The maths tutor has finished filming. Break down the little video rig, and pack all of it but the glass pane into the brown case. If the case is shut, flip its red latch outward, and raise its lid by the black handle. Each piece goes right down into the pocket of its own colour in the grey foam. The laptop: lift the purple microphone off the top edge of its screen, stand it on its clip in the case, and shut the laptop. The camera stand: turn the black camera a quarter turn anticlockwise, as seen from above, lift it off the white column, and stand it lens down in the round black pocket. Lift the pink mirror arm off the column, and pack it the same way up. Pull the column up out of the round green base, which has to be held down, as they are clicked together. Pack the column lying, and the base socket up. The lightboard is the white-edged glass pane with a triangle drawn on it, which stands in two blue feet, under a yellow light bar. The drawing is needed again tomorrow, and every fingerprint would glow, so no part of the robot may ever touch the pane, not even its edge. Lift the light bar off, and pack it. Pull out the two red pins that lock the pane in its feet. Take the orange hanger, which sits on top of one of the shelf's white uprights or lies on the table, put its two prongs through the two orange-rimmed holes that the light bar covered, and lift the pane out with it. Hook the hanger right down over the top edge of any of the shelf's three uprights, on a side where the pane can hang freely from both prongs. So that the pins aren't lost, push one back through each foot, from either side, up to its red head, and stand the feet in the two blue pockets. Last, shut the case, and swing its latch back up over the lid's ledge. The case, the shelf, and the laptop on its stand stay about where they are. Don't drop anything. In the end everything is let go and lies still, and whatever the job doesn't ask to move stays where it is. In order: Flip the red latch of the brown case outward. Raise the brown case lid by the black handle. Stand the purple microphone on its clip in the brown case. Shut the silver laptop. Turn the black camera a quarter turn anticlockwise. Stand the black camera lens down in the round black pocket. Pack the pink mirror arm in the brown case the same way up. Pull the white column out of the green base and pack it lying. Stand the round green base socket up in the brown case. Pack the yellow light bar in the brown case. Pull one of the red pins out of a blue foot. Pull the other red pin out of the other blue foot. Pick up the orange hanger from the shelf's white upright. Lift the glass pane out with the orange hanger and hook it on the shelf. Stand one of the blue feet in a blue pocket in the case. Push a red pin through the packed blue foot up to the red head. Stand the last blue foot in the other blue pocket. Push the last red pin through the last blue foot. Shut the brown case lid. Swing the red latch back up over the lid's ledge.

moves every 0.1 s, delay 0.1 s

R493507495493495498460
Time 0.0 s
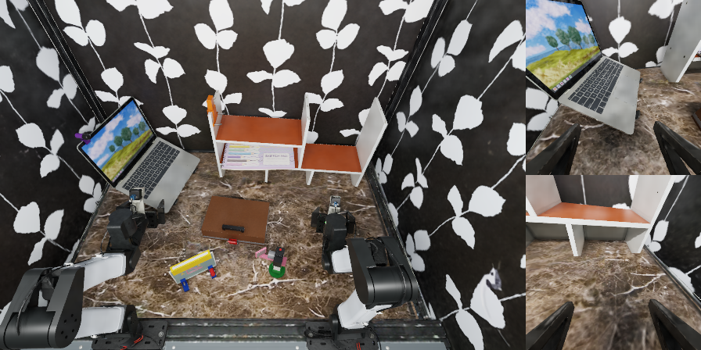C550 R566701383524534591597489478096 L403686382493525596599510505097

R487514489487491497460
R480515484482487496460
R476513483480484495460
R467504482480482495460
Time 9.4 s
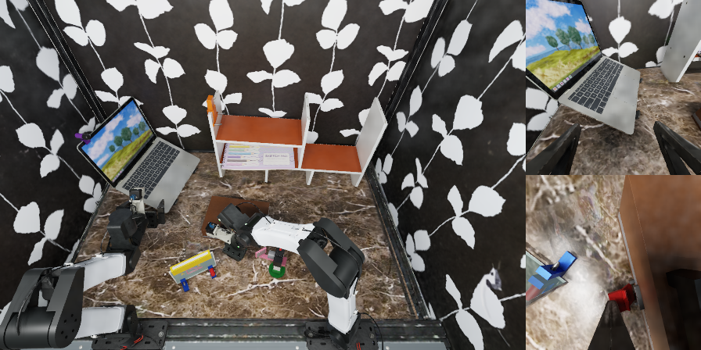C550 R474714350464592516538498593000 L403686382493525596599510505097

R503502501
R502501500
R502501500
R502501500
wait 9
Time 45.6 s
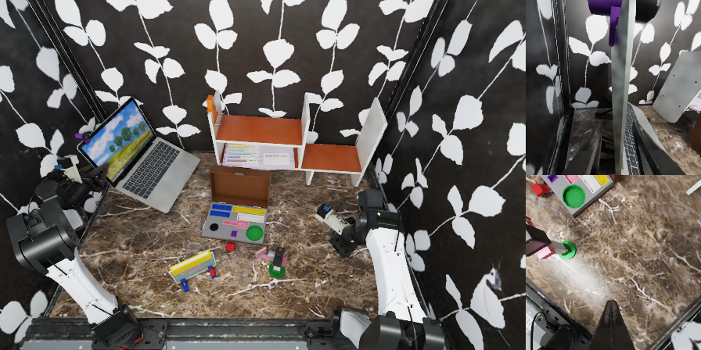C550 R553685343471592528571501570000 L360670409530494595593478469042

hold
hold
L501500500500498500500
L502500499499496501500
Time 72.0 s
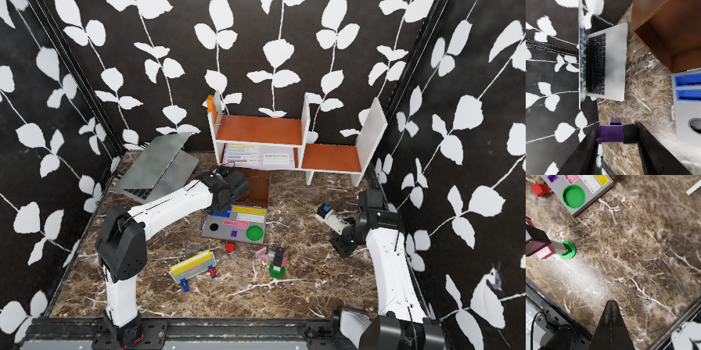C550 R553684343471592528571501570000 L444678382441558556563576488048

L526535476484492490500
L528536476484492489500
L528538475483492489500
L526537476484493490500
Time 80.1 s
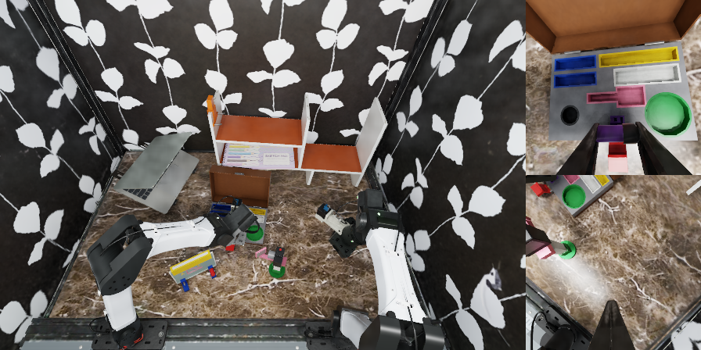C550 R553684343471592528571501570000 L477710367502583556598508484048

L500509498495500498500
L500509498496500498500
L500509498496500498500
L500509498496500498500
L500509498496500498500
L500509498496500498500
L500504499497500499500
L500498499498500499500
L500494500496500502500
L500490500493499505500
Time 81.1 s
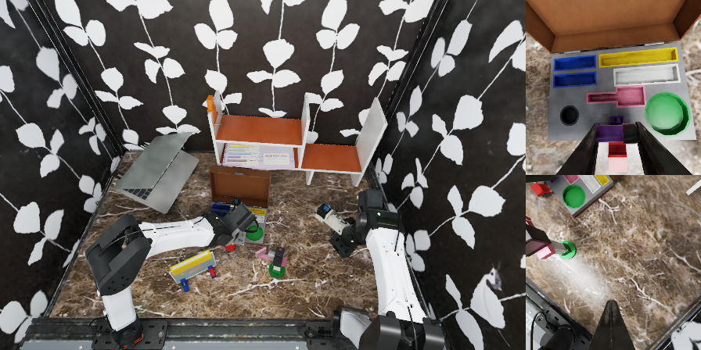C550 R553684343471592528571501570000 L476710367503583555598507484048

L501490501488498509500
L502491502484497511500
L498495498479496513500
L493499493476496514500
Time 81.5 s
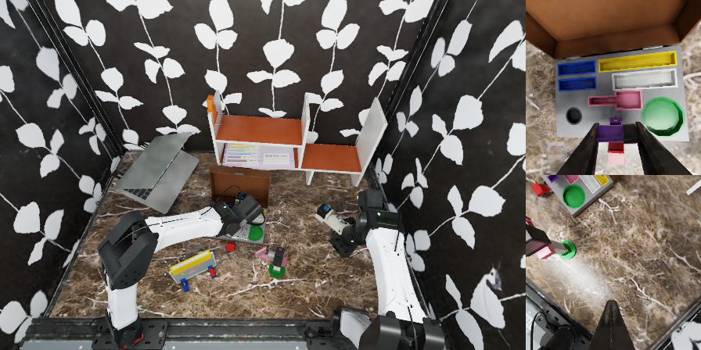C550 R553684343471592528571501570000 L478706369495587548598514484048

L490499489475495515500
L489499486474495516500
L489499485480496512500
L488499484486497508500
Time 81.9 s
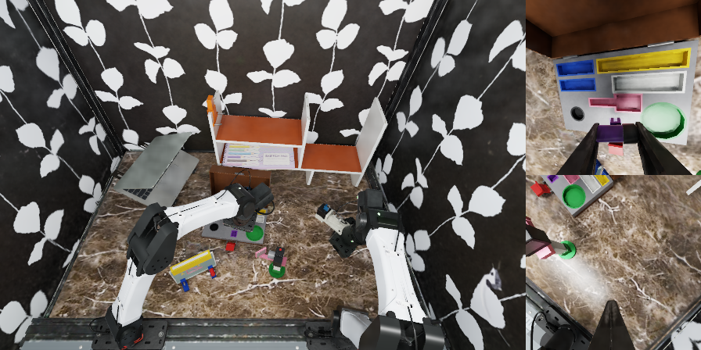C550 R553684343471592528571501570000 L480706371482593531596523483048

L487498483490497505500
L493497489494497502500
L497497494496497500500
L499496496497497499500
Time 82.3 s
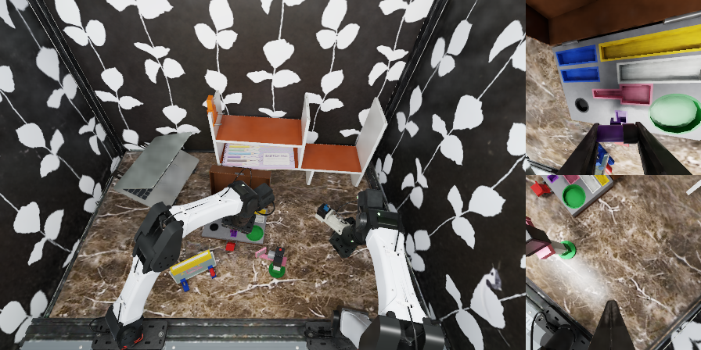C550 R553684343471592528571501570000 L477707368476594523594528482048

L500497498498498499500
hold
hold
hold
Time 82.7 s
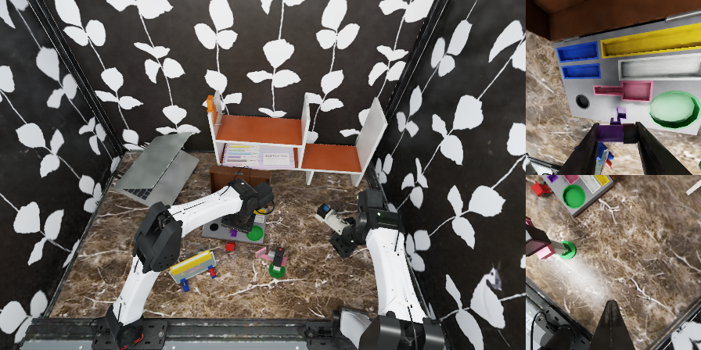C550 R553684343471592528571501570000 L477706367477595521595527483048

hold
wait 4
L502498504501499499500
L503496506
L503500506
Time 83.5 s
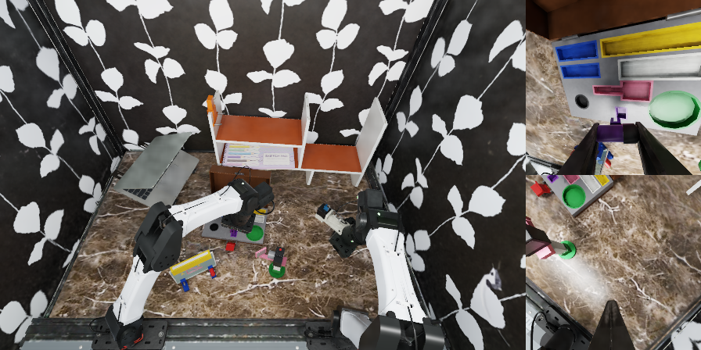C550 R553684343471592528571501570000 L477706368477595521595527484048

L501504502
L499507499
L499509499
L499510499
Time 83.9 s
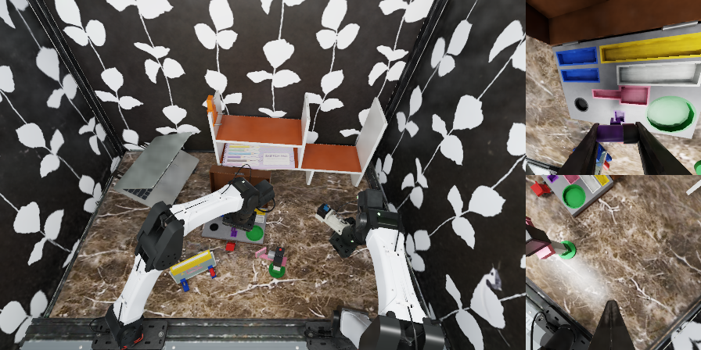C550 R553684343471592528571501570000 L478706369477595521595526484048

L499511499
L498513498
L498511498
L498509498
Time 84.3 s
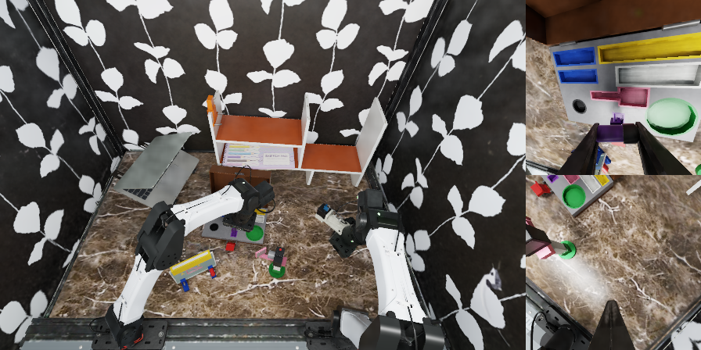C550 R553684343471592528571501570000 L478707369478595521595526485048

L499507499
L498506498
L498506498
L498506498
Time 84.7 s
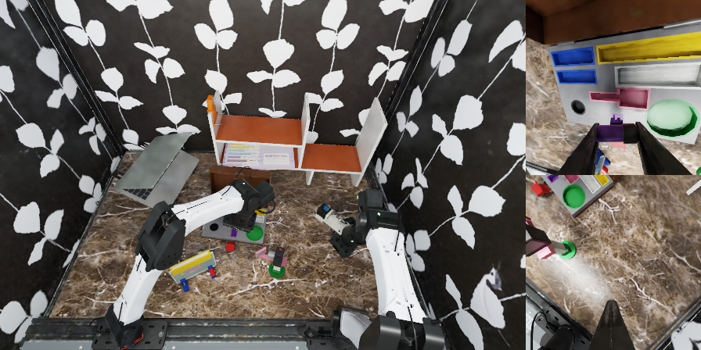C550 R553684343471592528571501570000 L478708369478595521595526485048

L498505498
L499503499
hold
hold
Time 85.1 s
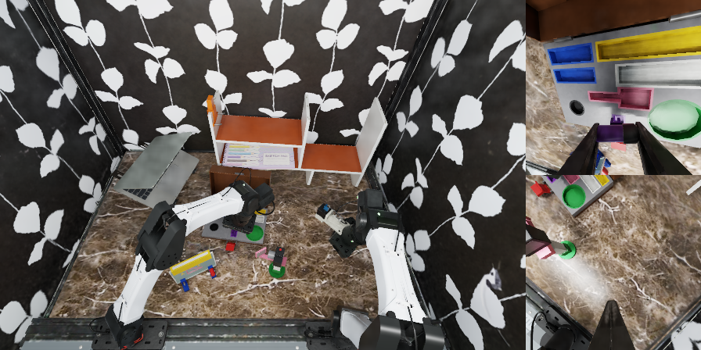C550 R553684343471592528571501570000 L477709369477595521595527484048

hold
L502502501
L504503502499499500500
L507503504
L510500506500500499500
L514498516506500496500
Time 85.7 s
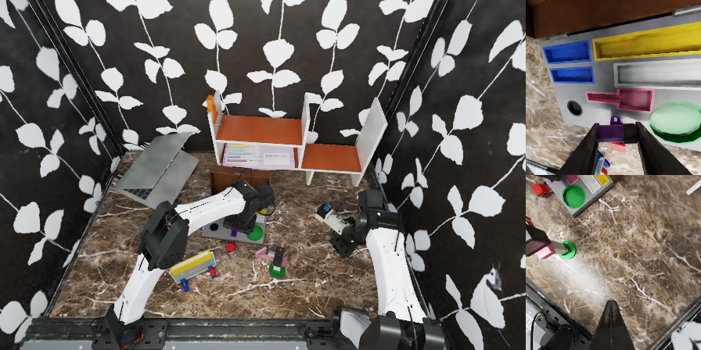C550 R553684343471592528571501570000 L478710368475595519595528484048

L518497524511500494500
L517496522515501493500
L517495521519502493500
L516495520523503492500
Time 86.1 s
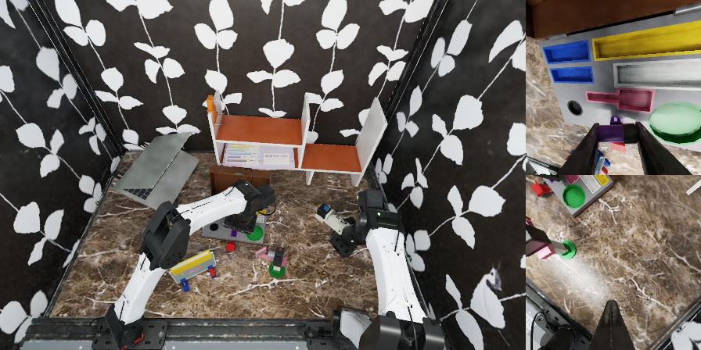C550 R553684343471592528571501570000 L478710368475595520594529484048

L516494519524502491500
L516494518524502491500
L516494518524502491500
L515493517524502491500
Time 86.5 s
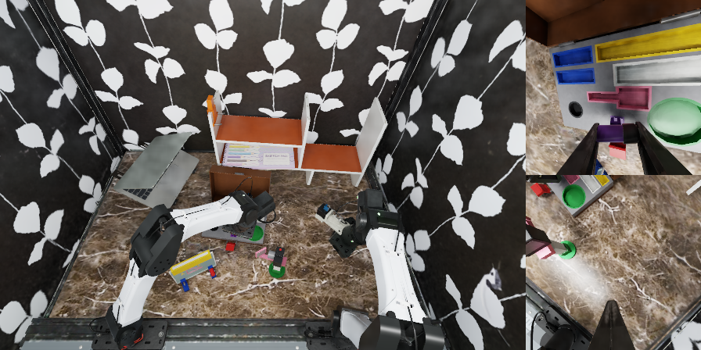C550 R553684343471592528571501570000 L478710368477591535594530484048

L515493516523502491500
L514496511519503491500
L514499507514503491500
L513500504510503491500
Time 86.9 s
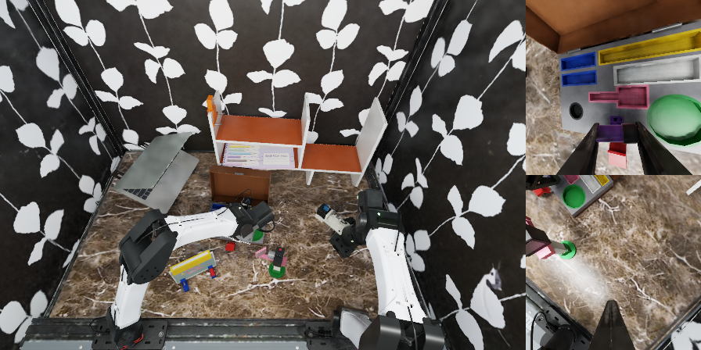C550 R553684343471592528571501570000 L478710367480585549594530486048

L512500505506503490500
L511500505504502489500
L511500505502502488500
L510500505501502487500
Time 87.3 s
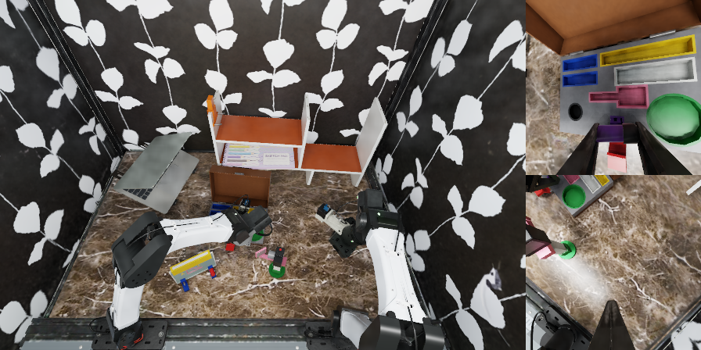C550 R553684343471592528571501570000 L478710367484582554595527487048

L509500505500502486500
L509500505499503486500
L509501505499503486500
L509501504499503487500
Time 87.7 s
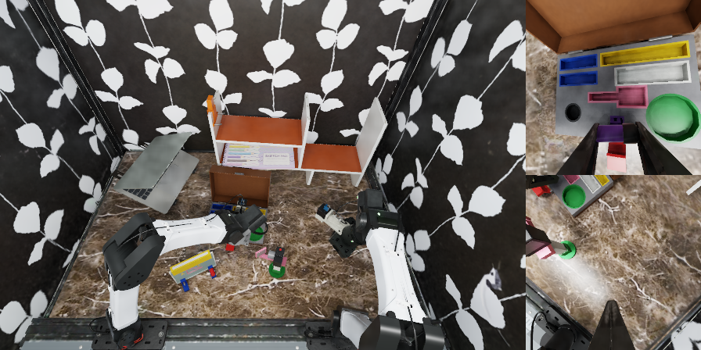C550 R553684343471592528571501570000 L477710367491584554597519487048

L509502504499503487500
L508502504499503487500
L505502504499503489500
L503503503499502491500
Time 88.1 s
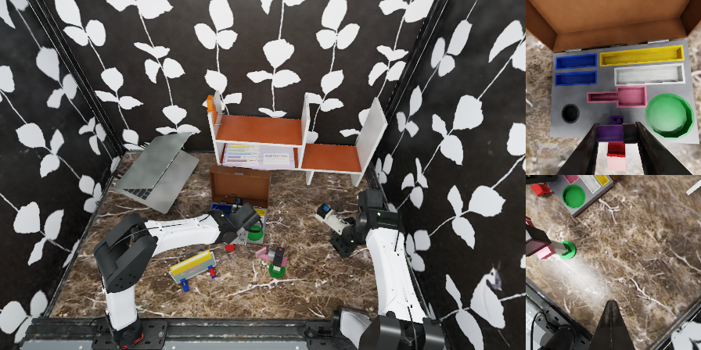C550 R553684343471592528571501570000 L477710367499584554599510487048

L501504502499502493500
L501504502499502495500
L501504502499502497500
L502504502
